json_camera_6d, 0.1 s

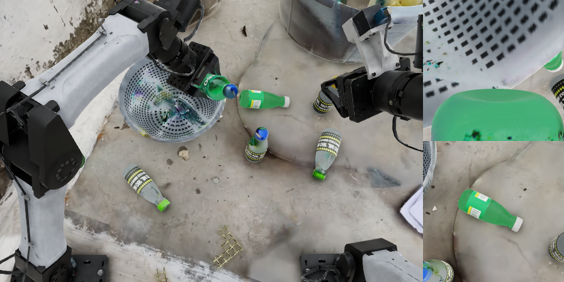R 218 -98 521, -30 -29 91, 91 -37 18, 53. L -1 -122 690, 54 34 77, 54 -84 0, 49. Camera 742, 1 -41 -91
{"right": {"position": [0.218, -0.098, 0.521], "rotation": [-0.285, -0.881, -0.378, 0.910, -0.373, 0.183], "gripper": 0.053}, "left": {"position": [-0.001, -0.122, 0.690], "rotation": [-0.646, -0.415, 0.641, 0.537, -0.844, -0.004], "gripper": 0.049}}

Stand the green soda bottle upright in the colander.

{"right": {"position": [0.184, -0.109, 0.511], "rotation": [-0.315, -0.797, -0.515, 0.858, -0.471, 0.205], "gripper": 0.052}, "left": {"position": [0.025, -0.131, 0.667], "rotation": [-0.606, -0.280, 0.744, 0.442, -0.897, 0.023], "gripper": 0.044}}
